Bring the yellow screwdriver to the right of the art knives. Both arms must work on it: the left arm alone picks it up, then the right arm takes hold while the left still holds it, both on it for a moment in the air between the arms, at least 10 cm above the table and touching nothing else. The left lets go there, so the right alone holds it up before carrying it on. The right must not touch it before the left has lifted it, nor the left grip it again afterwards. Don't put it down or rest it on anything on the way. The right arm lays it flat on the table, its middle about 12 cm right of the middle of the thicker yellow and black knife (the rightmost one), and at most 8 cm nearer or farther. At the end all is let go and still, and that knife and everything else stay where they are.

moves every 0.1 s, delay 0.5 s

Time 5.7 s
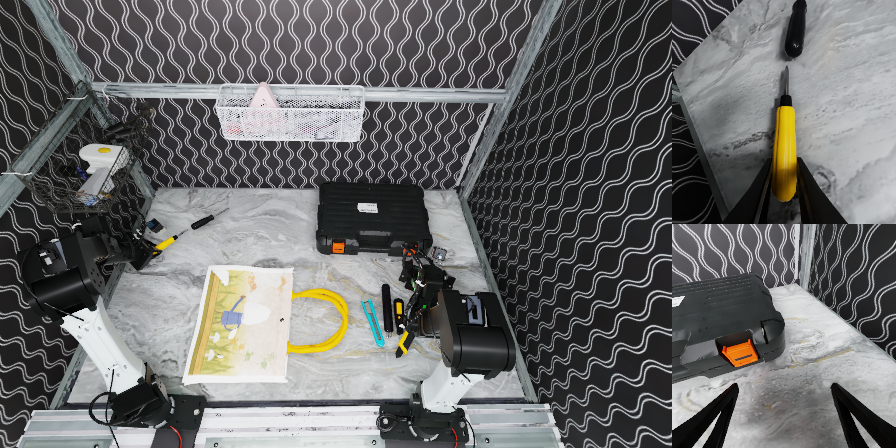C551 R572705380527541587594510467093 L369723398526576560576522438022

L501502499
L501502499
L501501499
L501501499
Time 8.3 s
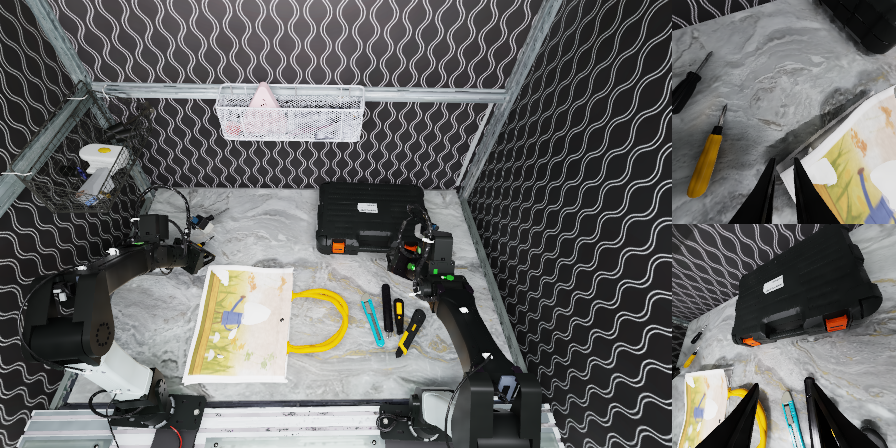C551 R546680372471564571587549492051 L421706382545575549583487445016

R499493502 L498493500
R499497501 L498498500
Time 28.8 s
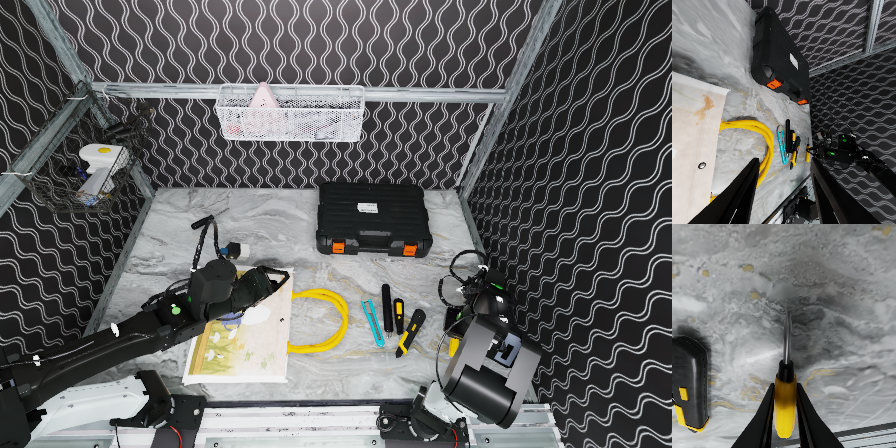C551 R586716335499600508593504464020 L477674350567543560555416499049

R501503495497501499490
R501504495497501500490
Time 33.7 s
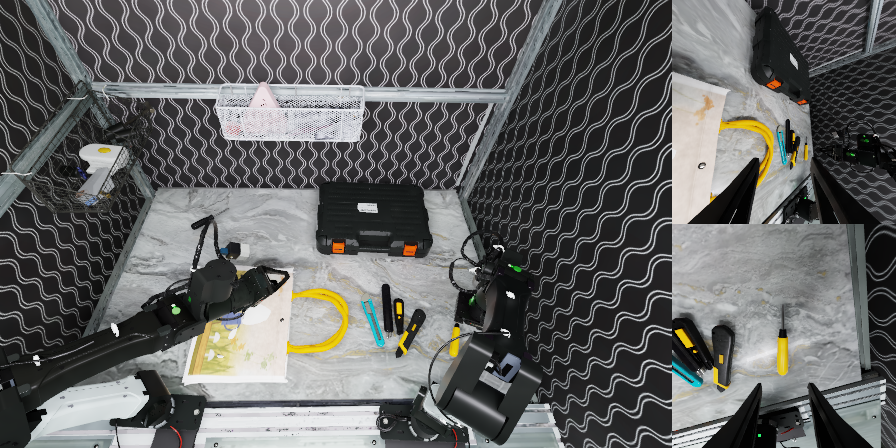C551 R588696336502600508593501463046 L477674350567543560555416499049

done
